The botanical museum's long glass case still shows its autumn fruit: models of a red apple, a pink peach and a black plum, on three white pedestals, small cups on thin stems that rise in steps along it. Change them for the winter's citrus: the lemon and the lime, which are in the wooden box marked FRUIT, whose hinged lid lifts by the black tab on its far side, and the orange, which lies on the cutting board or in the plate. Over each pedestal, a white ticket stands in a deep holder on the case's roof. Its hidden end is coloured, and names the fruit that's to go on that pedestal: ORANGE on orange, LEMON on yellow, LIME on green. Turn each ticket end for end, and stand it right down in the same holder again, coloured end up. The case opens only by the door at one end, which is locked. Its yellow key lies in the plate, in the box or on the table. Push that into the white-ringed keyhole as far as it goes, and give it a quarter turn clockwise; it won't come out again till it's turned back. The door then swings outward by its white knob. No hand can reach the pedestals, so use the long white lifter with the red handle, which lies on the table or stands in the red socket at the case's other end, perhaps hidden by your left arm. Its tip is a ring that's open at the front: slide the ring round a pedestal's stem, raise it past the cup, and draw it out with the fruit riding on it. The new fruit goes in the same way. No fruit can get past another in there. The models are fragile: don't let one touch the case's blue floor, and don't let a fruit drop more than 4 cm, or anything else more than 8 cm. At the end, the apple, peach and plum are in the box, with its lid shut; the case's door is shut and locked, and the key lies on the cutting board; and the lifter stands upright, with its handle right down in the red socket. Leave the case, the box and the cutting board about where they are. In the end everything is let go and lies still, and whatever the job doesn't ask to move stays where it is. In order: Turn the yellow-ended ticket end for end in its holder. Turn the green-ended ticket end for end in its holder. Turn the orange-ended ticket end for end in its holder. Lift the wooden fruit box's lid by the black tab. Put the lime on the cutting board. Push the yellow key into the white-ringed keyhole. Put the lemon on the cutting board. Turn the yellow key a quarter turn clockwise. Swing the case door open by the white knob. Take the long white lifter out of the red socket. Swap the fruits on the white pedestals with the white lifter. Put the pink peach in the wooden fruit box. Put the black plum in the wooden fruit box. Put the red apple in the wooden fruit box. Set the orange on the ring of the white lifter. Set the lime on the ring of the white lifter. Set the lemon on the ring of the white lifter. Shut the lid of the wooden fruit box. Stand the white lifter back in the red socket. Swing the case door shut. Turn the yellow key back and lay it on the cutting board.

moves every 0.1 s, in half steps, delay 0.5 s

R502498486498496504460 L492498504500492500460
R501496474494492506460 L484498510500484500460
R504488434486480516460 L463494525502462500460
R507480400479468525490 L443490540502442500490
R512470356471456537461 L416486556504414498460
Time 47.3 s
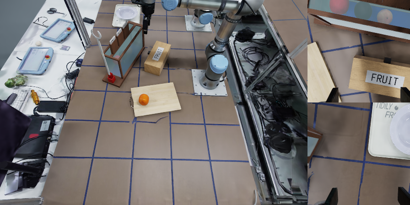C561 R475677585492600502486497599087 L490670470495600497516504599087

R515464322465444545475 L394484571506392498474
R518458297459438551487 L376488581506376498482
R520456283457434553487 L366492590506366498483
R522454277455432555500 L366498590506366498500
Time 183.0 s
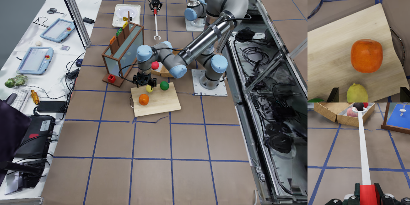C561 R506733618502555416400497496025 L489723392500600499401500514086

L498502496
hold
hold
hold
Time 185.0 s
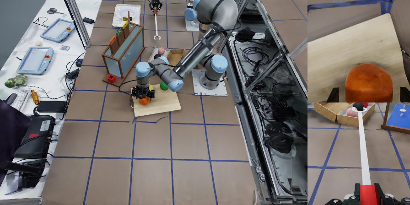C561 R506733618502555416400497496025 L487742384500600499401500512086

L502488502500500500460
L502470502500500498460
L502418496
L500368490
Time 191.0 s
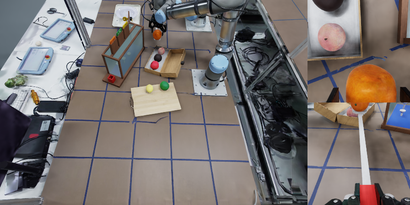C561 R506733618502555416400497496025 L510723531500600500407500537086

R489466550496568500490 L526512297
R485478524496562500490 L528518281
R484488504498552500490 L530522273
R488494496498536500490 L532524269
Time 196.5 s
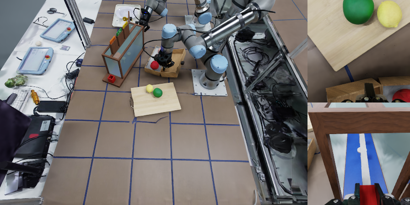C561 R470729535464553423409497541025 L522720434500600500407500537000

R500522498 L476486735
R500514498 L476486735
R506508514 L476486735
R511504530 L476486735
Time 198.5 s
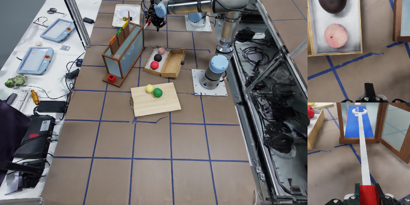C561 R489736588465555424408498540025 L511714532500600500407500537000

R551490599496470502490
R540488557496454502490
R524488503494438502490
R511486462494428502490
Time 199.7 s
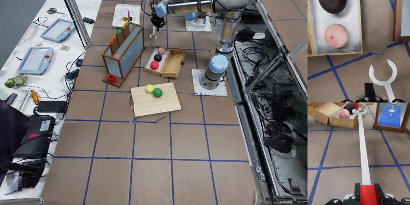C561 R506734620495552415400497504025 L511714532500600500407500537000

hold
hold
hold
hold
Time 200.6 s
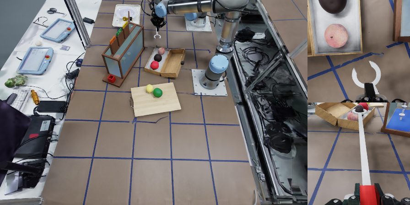C561 R506733618502551414400497496025 L511714532500600500407500537000

L502508296500460500540
L504508278500456500540
L504510268500454500540
L505512262500454500531
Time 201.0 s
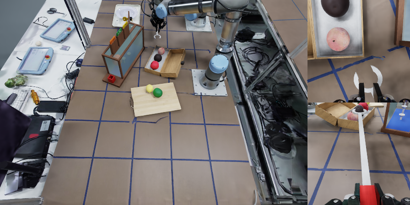C561 R506733618502551414400497496025 L511714528500600500406500535024

L505514262500452500516
L505518260500452500507
L505520260500452500505
L505526262500452500500
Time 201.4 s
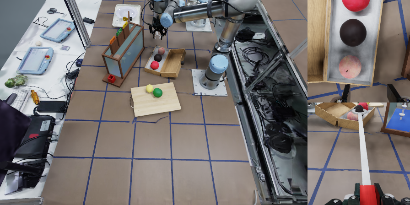C561 R506733618502551414400497496025 L510715505500600500402500520063

L505530262500452500500
L505536262500454500500
L505540262500454500500
L506544264500454500500
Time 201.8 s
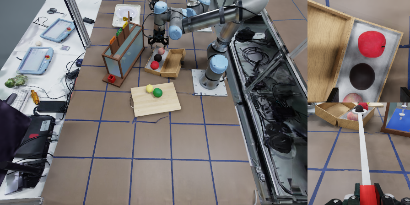C561 R506733618502551414400497496025 L510717476500600500400500500087

L506546264500454500500
L506546280500456500500
L506544296500460500500
L506536338500468500500
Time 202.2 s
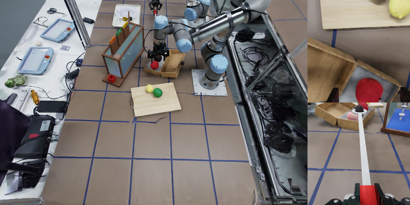C561 R506733618502551414400497496025 L511720447500600500402500480086

L505528374500476500500
L502518418500484500500
L501510452500490500500
L499506474
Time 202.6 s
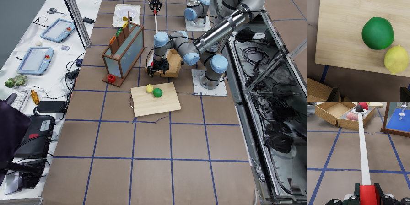C561 R506733618502551414400497496025 L511725419500600500408500462086

L500504488
L500502494
hold
hold
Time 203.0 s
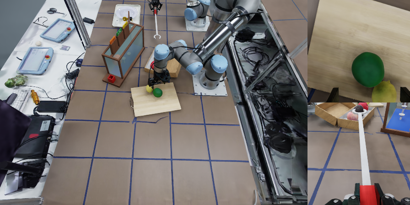C561 R506733618502551414400497496025 L511729402500600500412500452086

hold
hold
hold
L500518500
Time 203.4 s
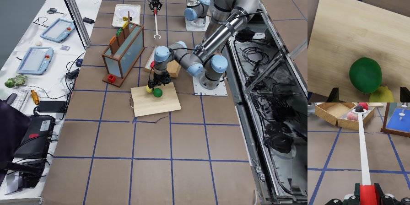C561 R506733618502551414400497496025 L512729400500600500413500450086

L500536500
L502572500
L504604500
L504602502
L504592502
L504566502500500500460
L504542502500500500460
L504524502500500500460
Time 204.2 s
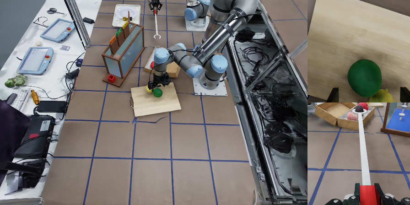C561 R506733618502551414400497496025 L511733400500600499413500450086

L504512502
L502506502500500500460
L504502502502500498460
L506498504502500498460
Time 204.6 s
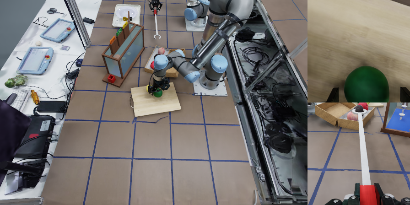C561 R506733618502551414400497496025 L511744400500600499413500450086

L506498504502500498460
L506498504
L504498504
L504498502
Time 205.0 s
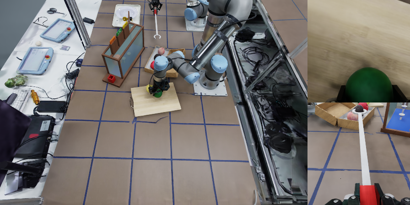C561 R506733618502551414400497496025 L511746400499600499413499450067

L502498502
hold
hold
L502482502
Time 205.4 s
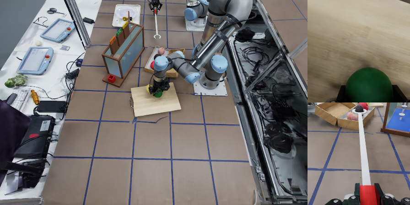C561 R506733618502551414400497496025 L512745400500600500414500450067

L502464500
L502412494
L500366488500498500490
L500344518500504500490
L501336550500510500490
L501368606500520500490
L500404654498530500490
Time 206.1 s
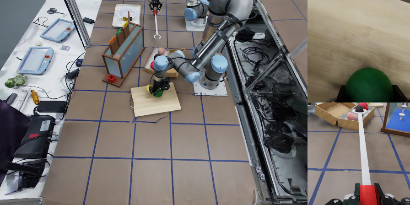C561 R506733618502551414400497496025 L512744400500600500414500450067

L501440692498538500490
L502466714498542500490
L502478726500544500490
L504484732500546500490
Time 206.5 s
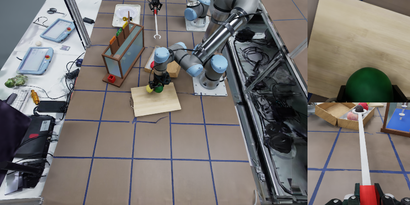C561 R506733618502551414400497496025 L512728401500600500413500451067

L504486736500546500490
L504486736500546500490
L502484736500546500490
L505486738500546500490
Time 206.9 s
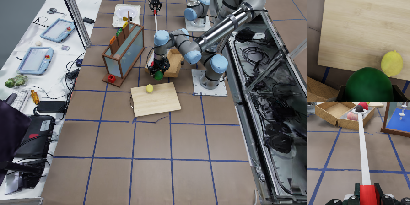C561 R506733618502551414400497496025 L511719422500600500407500464067

L505486738500548500490
L505486738500548500490
L505486738500548500490
L505486738500546500490
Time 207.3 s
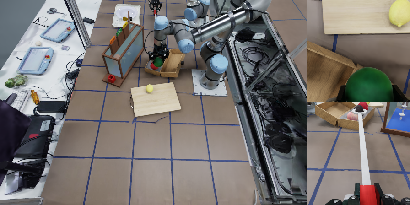C561 R506733618502551414400497496025 L511717450500600500402500482067

L505486738500546500490
L505486738500546500490
L504488720500544500490
L504488702500540500490
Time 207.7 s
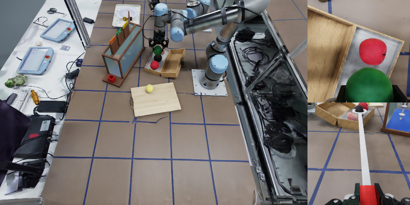C561 R506733618502551414400497496025 L511716478500600500400500502067

L504490660500532500490
L503492624500524500490
L504494580498516500490
L503496548498510500490
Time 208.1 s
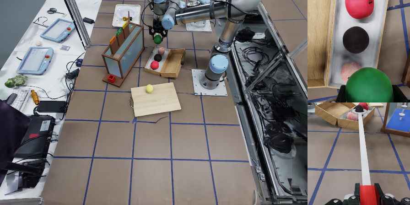C561 R506733618502551414400497496025 L510715507500600500402500521067

L503496524
L502498512
L502498506
hold
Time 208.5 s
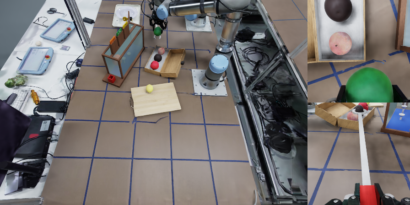C561 R506733618502551414400497496025 L511714527500600500406500535067

hold
hold
hold
hold
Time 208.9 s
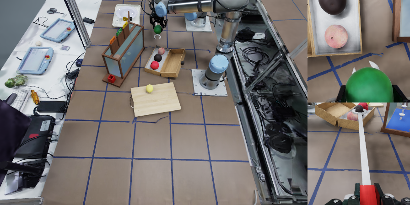C561 R506733618502551414400497496025 L511713532500600500407500538067

L500514496
L498528494502498500490
L498550494
L496570494
L498568496
L498560498
L500542498
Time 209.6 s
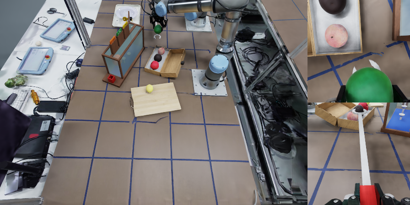C561 R506733618502551414400497496025 L511714532500600499407500538067

L500526498
L500514498500500500520
L500506500500500500520
L500502500500500500520
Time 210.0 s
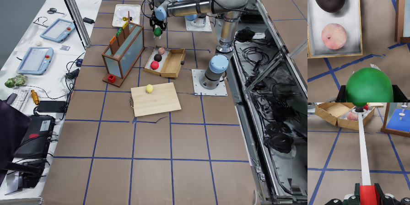C561 R506733618502551414400497496025 L511720532500600500407500537067

L500500500500500500520
L500482500500500500514
L500466500
L500428500
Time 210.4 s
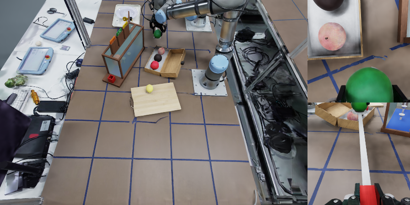C561 R506733618502551414400497496025 L511724531500600500407500537067

L498392502
R500500508500508500490 L498388484
R500500514500514500490 L495392464
R501498540502532500490 L492430418502500500492
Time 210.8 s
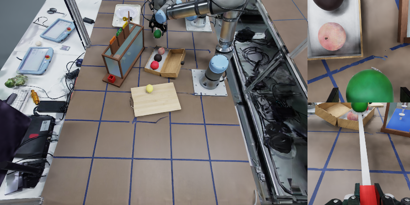C561 R506733618502551414400497496025 L511724531500600500407500537086

R502496562502546500490 L489466380502500500492
R496498558502560500490 L484496340500500500492
R489500546500570500490 L483516310
R485502522500562500490 L480524294
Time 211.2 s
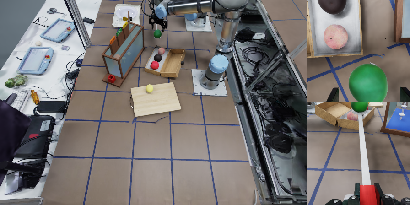C561 R506733618501551414400497497025 L511714531500600500407500537086

R484502502500552502490 L480528282
R488502494500534502490 L480532278
R492500494500520502490 L480534276
R496500496500510500490 L480536276
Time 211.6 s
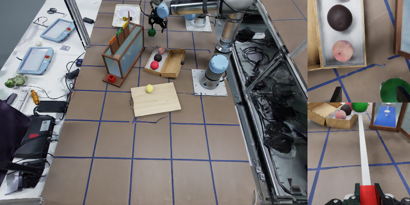C561 R506733624487552416401497514025 L509709518500600500407500537079

L480538276
L480540276
L482542276
L482546276
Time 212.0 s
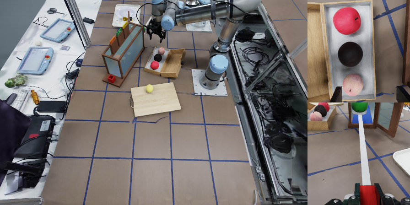C561 R504733625468552421407497536025 L506713493500600500407500537079

L482548278
L480550278
L480554278
L482550294
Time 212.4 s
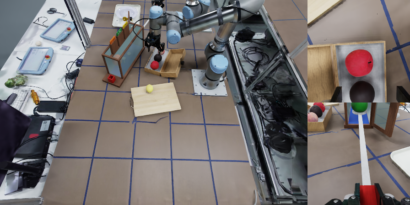C561 R503733625466552422408497538025 L503717466500600500407500537079

L483548310
L488538350
L491528384
L492516424
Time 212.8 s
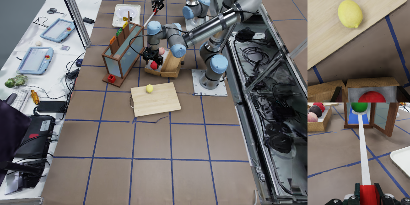C561 R503733625466552422408497539025 L501723439500600500407500537079

L495508454
L495502476
L498500488
L498498494
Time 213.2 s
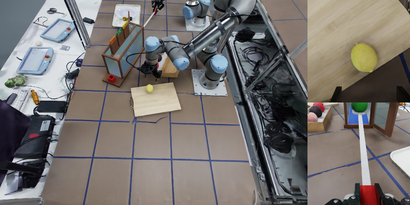C561 R503733625466552422408497539025 L499729416500600500407500537079

L498498498
hold
hold
hold
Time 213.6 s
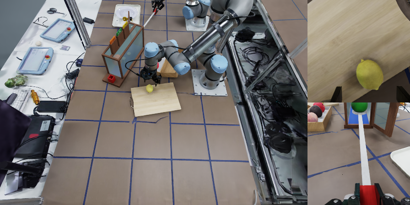C561 R504733625466552422408497539025 L498731409500600500407500537079

hold
R498502484 L500510502502490500500
R495504468 L498520502502482500500
R480504429 L496546504500458500500
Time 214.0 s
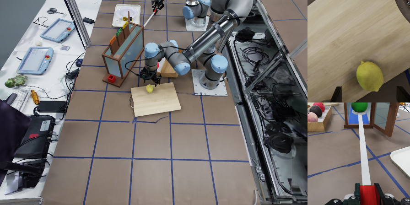C561 R504733625466552422408497539025 L498731409500600500407500537079

R465504391 L494570504500438500500
R446502357 L492578504500428500500
R435500332 L492580506500426500500
R427500316 L496572504500444500500
R425500306 L498564504500462500500
R425500302 L500548502500478500460
R425500300 L500534502500488500460
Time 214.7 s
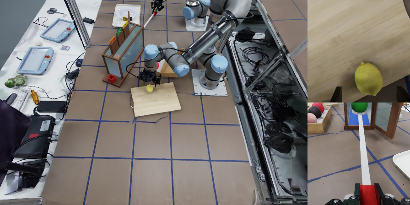C561 R501734618466552422408497539025 L497735409500600500403500523079

R427500300496500502490 L502520502500494500460
R429500302 L502512502
R435496324 L502506502500500498460
R444492345500500500490 L502506502500500498460
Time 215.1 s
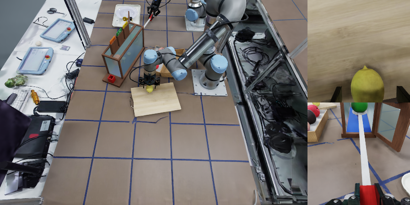C561 R492734598466553422408497539025 L496744409499600500400499498079

R457492379 L504504502502500498460
R465492405 L504504502502500498460
R478494437 L504502502502500498460
R487496460 L504502502
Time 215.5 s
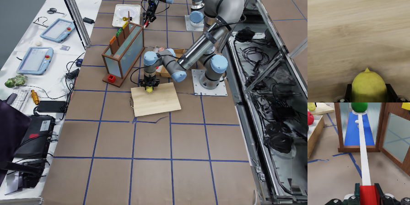C561 R484735577465552422408497539025 L496746409499600500400499495050

R493498478 L504504502
R496498490 L504504502
R498500494 L504504502
L504504500
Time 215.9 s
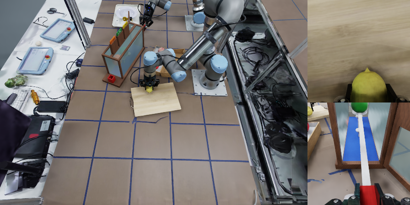C561 R477734560465552422408497539025 L496746409499600500400499494049

L504504500
L504504500
L504504500
L504502500
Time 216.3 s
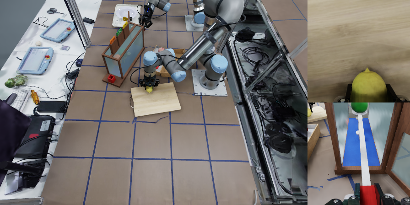C561 R476734555465552422408497539025 L496746409499600500400499494049

R502506502502500500490 L504484500
R502512502 L504466500
R502520502 L504412494
R502528502504500498490 L500362486
R502534502 L504340518498502500490
R502536502 L507332552498506500490
R500534500 L517370612498512500490
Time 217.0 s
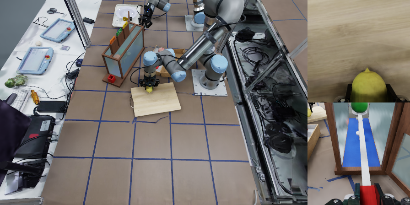C561 R475734555466552422408497539025 L496746410500600501400500494049

R500532500 L522408661500516500490
R500522500 L525446697500520500490
R500514500 L528470719500522500490
R506508516 L532484733500524500490
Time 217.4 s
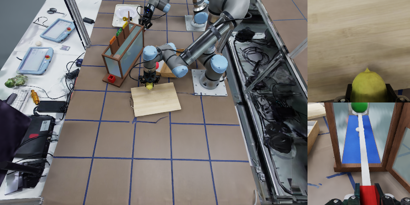C561 R476737555466554423408497539025 L496733409500600501400500495049

R513504534 L534488737500524500490
R532502577 L535490739500524500490
R549498617 L535490741500524500490
R564496652 L533488741500524500490
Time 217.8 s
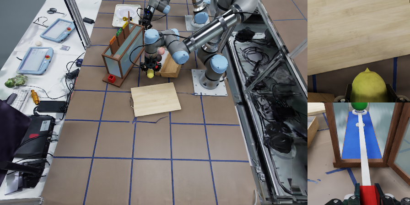C561 R476740555466554423408497539025 L498720426500600500400500501049

R575496676 L533490741500524500490
R581496690 L533490741500524500490
R585496696 L533490741500524500490
R587494698 L533490741500524500490
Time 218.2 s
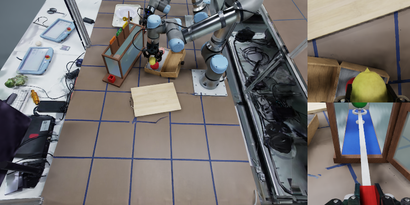C561 R477741559466554423408497539025 L501718455500600500401500511049

R589496700 L533490743500526500490
R589496700500502500490 L530492727500524500490
R587496700500504500490 L530492713498522500490
R579492678500498500490 L525494669498518500490
